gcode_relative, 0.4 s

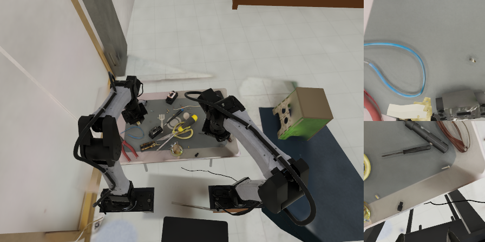R 226 -140 171, 15 -8 -99, -39 -92 1, 33. L 335 199 85, -5 0 -100, 48 -88 -2, 13. Camera -91 -8 883, 47 0 -88, -3 -100 -2

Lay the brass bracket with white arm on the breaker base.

T1 G91 G1 X-9.7 Y29.3 Z-33.9 A2.0 B3.7 C-5.7 S31.9
T2 G91 G1 X-38.6 Y-23.5 Z-0.1 A-0.2 B0.6 C-7.2 S6.5
